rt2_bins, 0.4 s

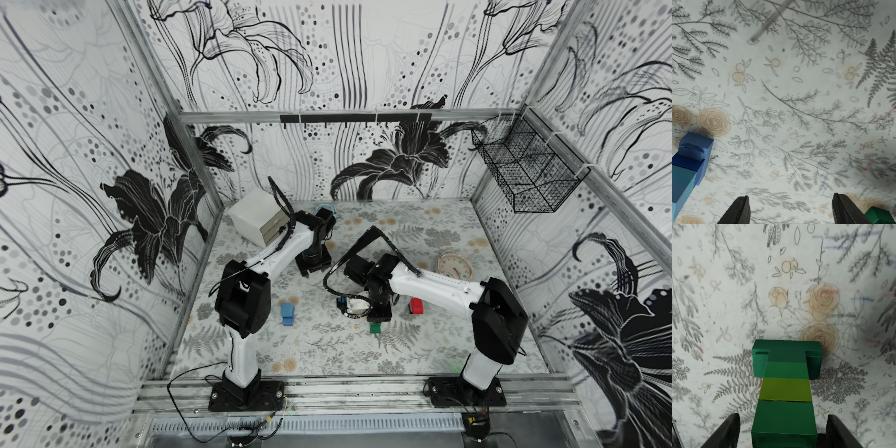R 196 -63 98, -3 -2 -100, 100 1 -3, 53. L 324 123 125, -1 0 -100, 38 -92 0, 46. Camera -119 54 906, 64 0 -77, -2 -100 -1

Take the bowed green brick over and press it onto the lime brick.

0 128 129 165 128 128 128 103 128 128 128 128 128 128 128
